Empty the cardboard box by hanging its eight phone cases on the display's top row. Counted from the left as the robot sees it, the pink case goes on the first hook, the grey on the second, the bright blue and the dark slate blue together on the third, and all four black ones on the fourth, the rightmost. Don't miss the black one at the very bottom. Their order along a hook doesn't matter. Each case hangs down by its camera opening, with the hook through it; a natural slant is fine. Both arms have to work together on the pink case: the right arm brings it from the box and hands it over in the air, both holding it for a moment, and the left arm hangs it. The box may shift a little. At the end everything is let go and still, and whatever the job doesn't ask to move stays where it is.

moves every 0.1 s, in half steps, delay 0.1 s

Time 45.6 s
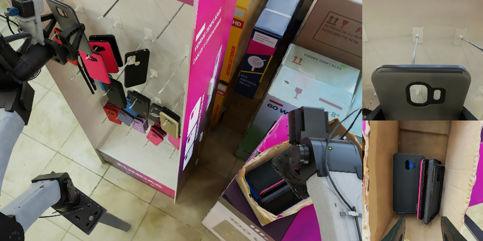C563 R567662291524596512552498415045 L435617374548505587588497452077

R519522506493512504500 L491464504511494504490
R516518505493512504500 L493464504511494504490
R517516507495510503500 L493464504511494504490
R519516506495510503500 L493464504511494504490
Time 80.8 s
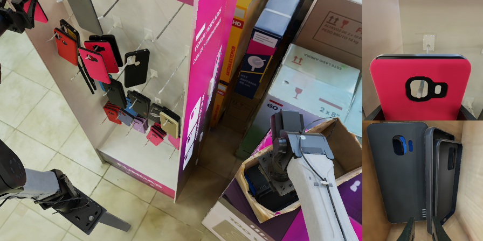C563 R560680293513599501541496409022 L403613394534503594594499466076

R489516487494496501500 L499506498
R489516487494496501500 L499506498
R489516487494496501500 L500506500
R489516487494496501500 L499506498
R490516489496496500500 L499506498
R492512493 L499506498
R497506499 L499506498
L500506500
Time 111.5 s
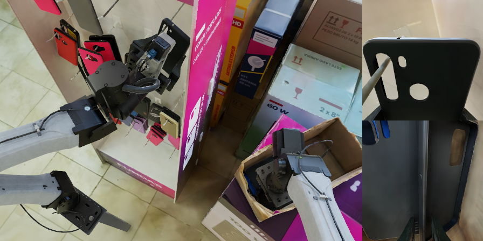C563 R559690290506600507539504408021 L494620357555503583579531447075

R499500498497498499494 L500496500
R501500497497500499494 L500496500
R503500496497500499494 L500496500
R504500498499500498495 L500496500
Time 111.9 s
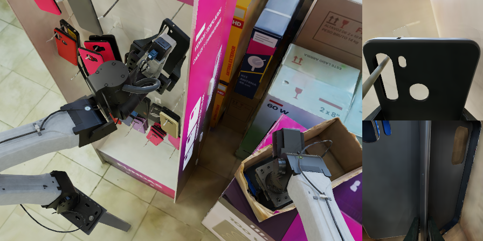C563 R558690290505600507539504408012 L494620357556503583578532447075

R504500498499500498495 L500496500
R503500496497500499495 L500496500
R501500497497500499495 L500496500
R501500497499498498507 L500496500
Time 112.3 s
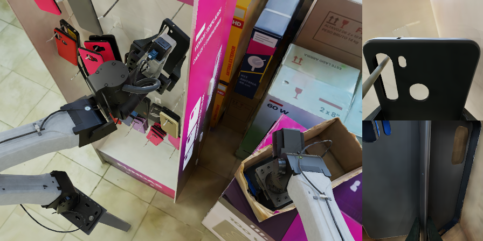C563 R558690290505600507539504408010 L494620357556503583578532447075

L500496500
L500496500
L500496500
R503500496 L500496500
L500496500
L500496500
hold
L500496500
hold
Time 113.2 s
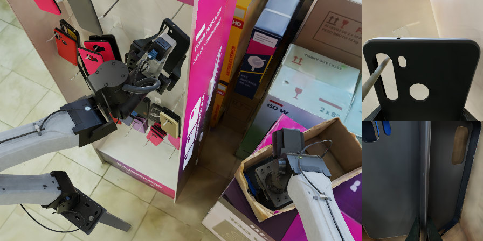C563 R558690290505600507539504408010 L494620357556503583578532447075

hold
hold
hold
R502486504 L500500500500500500514
R501472511 L500500500500500500512
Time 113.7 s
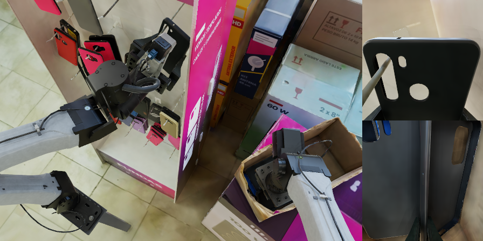C563 R558690290505600507539504408010 L494620357556503583578532447077

R501456524 L500500500500500500508
R502444535
R506426548512502492500
R508408552516502487500
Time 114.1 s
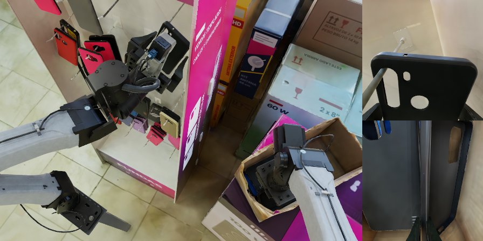C563 R558687289505600503540500408009 L494620357556502583578532447087

R512396550519502484500 L493504486
R513394549520502481500 L484508472
R511422539517504485500 L483508475
R508420534525496483500 L476518465
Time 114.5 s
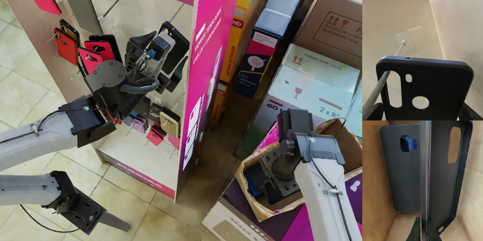C563 R559674294510599507541503409009 L494617356556500583578531447087

R504412525529490483500 L471538461495496507500
R502412521529488486500 L475544468493496508500
R498392519540482487500 L466540459495494507500
R496386518549474487500 L459544445495494507500
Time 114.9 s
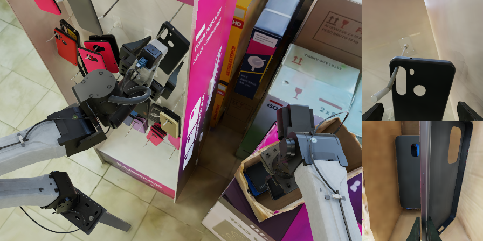C563 R559668296514598514546506411009 L491616350557499582578531446087

R486390507551468486500 L454542427495500507505
R478406496544466485500 L453536425494504505505
R470426495541464484500 L469530437490514503500
R466440495539464485500 L487528448487524502500
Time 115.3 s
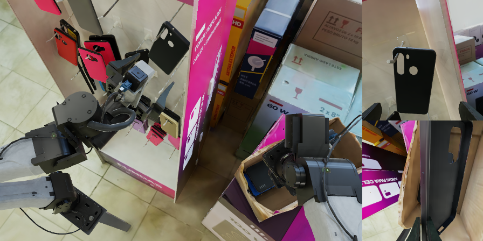C563 R557656298515591540559524423009 L485617337561500579576531442091

R461446493540464487500 L507528456485532501500
R456446493541462488500 L521524453485542501500
R453446490541462488500 L525516452484546499500
R449448492541462488500 L525504452484548495500
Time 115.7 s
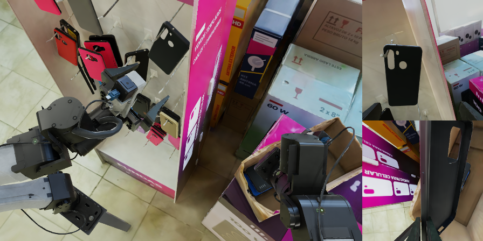C563 R552651298511579560574534442009 L485618331571505570566528431091

R446448491542462490500 L523492448485548492500
R448450490542462490500 L524484445484550490500
R448450490540460491500 L523486444485550492500
R445450489540460491500 L521486445483550493500
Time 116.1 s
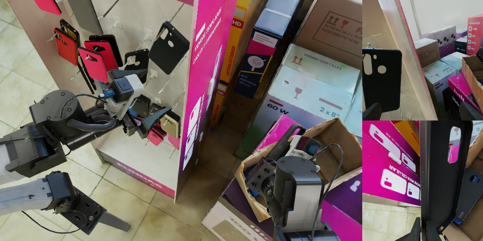C563 R545647297503564577585539465009 L488617326585507553550522417091

R444450490540460491500 L521490443484550495500
R443450488542458490500 L520488441484552495500
R443450488542458490500 L520490441484552495500
R439452486539458489500 L521494443481552498500
